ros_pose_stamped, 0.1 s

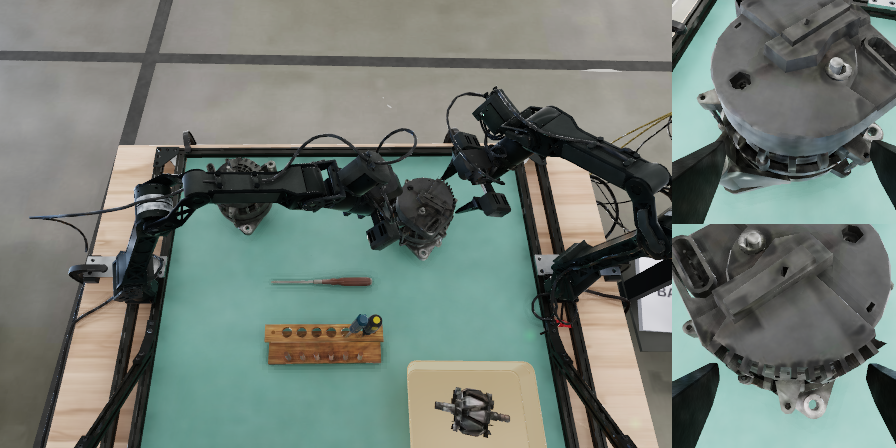R 171 -219 163, -15 57 -81, 96 27 1, 79. L 136 -90 162, 19 -69 -70, -96 -26 0, 79. Camera -296 17 1026, 42 1 -91, 0 -100 -1
right_pose: {position: {x: 0.1709, y: -0.2193, z: 0.1628}, orientation: {x: -0.575, y: -0.758, z: -0.189, w: 0.244}}
right_gripper: {position: 0.0785}
left_pose: {position: {x: 0.1361, y: -0.0903, z: 0.1622}, orientation: {x: 0.733, y: -0.559, z: 0.308, w: 0.235}}
left_gripper: {position: 0.0789}

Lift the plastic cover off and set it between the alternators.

right_pose: {position: {x: 0.1681, y: -0.2120, z: 0.1575}, orientation: {x: -0.573, y: -0.759, z: -0.186, w: 0.247}}
right_gripper: {position: 0.0798}
left_pose: {position: {x: 0.1373, y: -0.0991, z: 0.1572}, orientation: {x: 0.734, y: -0.556, z: 0.310, w: 0.237}}
left_gripper: {position: 0.0797}
